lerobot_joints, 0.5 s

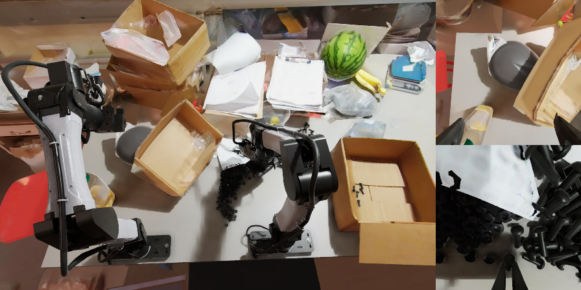R joints 9 95 50 -47 1 -27, 249 -191 14, -1 -1 -100, 59 -81 0, 5. L joints 13 77 99 -84 6 11, 273 280 312, 48 2 -88, 3 -100 -1, 92. Camera -177 -34 865, 55 0 -83, -3 -100 -2
{"right_j1.pos": 9.1, "right_j2.pos": 94.6, "right_j3.pos": 50.0, "right_j4.pos": -46.9, "right_j5.pos": 0.6, "right_j6.pos": -26.9, "right_grip.pos": 6, "left_j1.pos": 13.2, "left_j2.pos": 76.7, "left_j3.pos": 98.8, "left_j4.pos": -84.4, "left_j5.pos": 5.6, "left_j6.pos": 10.8, "left_grip.pos": 100}

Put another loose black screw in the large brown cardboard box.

{"right_j1.pos": 6.4, "right_j2.pos": 85.0, "right_j3.pos": 66.8, "right_j4.pos": -69.9, "right_j5.pos": 0.3, "right_j6.pos": -21.2, "right_grip.pos": 0, "left_j1.pos": 13.2, "left_j2.pos": 76.7, "left_j3.pos": 98.8, "left_j4.pos": -84.4, "left_j5.pos": 5.6, "left_j6.pos": 10.8, "left_grip.pos": 100}
